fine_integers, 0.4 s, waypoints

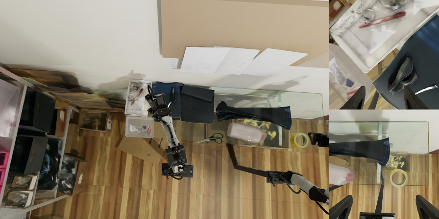R 268 -392 317, 47 2 -88, 2 -100 -1, 94. L 388 537 127, 25 39 -89, 72 -69 -10, 56. Camera 124 442 1499, 19 2 -98, 7 -100 0
26829,-39233,31671,-30333,-239,-7544,9400,38797,53688,12696,-26008,-10786,-5594,5635

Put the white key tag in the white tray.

26825,-39224,31684,-30329,-246,-7550,9400,30680,60295,14220,-23462,-17669,-3436,5730
